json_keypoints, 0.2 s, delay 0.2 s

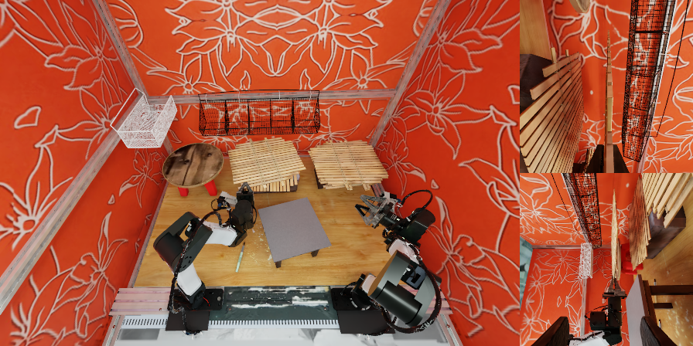R 276 -322 230, 70 71 0, 0 0 -100, 59. L 395 120 196, 100 5 0, 0 0 100, 6. Camera -159 35 909, 66 2 -75, 0 -100 -3
{"right": {"points": [191.4, -407.7, 230.7, 275.8, -322.3, 269.7, 275.5, -322.3, 191.1]}, "left": {"points": [274.8, 113.5, 195.9, 394.6, 119.8, 209.1, 394.6, 119.8, 182.6]}}

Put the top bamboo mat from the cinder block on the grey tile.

{"right": {"points": [191.4, -407.7, 230.7, 275.8, -322.2, 269.1, 275.5, -322.2, 191.7]}, "left": {"points": [271.5, 123.0, 195.2, 391.4, 120.1, 205.2, 391.4, 120.2, 185.2]}}
